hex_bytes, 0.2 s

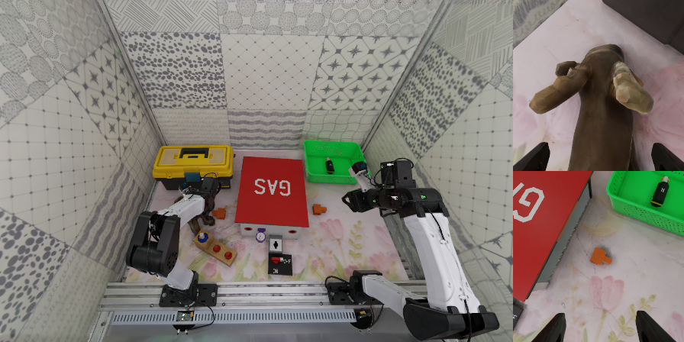R 344 605 383, -21 82 54, 94 0 35, 59. L -270 814 448, -55 77 34, 67 16 73, 84. Camera 886, 2 77 63, 100 -2 0

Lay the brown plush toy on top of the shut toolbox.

8008008008008008005687F17E983D82D7E980910F
